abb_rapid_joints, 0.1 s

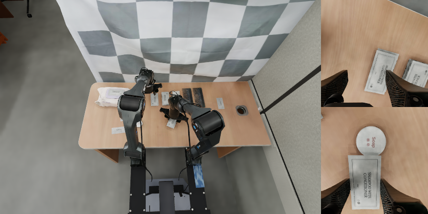R joints 27 93 -41 1 46 50, 207 -49 30, -1 0 -100, -41 -91 1, 45. L joints -12 109 -74 2 57 -30, 367 97 57, 6 0 -100, 33 -94 2, 60. Camera -174 29 940, 46 0 -89, -1 -100 0
T_ROB_R: MoveAbsJ [26.6,92.8,-40.9,0.8,46.2,50.4], vmax, fine, tool0;
T_ROB_R: g_MoveTo 45.5;
T_ROB_L: MoveAbsJ [-11.8,109.1,-74.1,1.8,56.7,-29.9], vmax, fine, tool0;
T_ROB_L: g_MoveTo 59.8;

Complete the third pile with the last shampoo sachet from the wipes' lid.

T_ROB_R: MoveAbsJ [27.4,93.6,-48.5,1.0,52.4,46.0], vmax, fine, tool0;
T_ROB_R: g_MoveTo 34.8;
T_ROB_L: MoveAbsJ [-6.6,106.9,-75.8,3.9,61.1,-38.4], vmax, fine, tool0;
T_ROB_L: g_MoveTo 60.6;
